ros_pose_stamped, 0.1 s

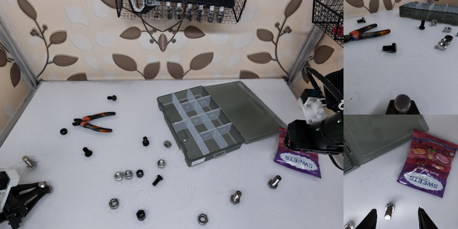R 296 -345 142, 40 -6 -91, -14 -99 0, 49. L 244 329 31, 69 -66 -29, -69 -72 0, 15. Camera 10 -13 571, 68 -2 -74, -3 -100 0
right_pose: {position: {x: 0.2960, y: -0.3449, z: 0.1418}, orientation: {x: 0.976, y: -0.068, z: 0.207, w: 0.015}}
right_gripper: {position: 0.0494}
left_pose: {position: {x: 0.2441, y: 0.3292, z: 0.0308}, orientation: {x: 0.746, y: -0.299, z: 0.551, w: 0.222}}
left_gripper: {position: 0.0150}

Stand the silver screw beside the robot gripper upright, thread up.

right_pose: {position: {x: 0.2963, y: -0.3449, z: 0.1420}, orientation: {x: 0.976, y: -0.068, z: 0.206, w: 0.014}}
left_pose: {position: {x: 0.2442, y: 0.3280, z: 0.0326}, orientation: {x: 0.742, y: -0.297, z: 0.557, w: 0.226}}
left_gripper: {position: 0.0000}
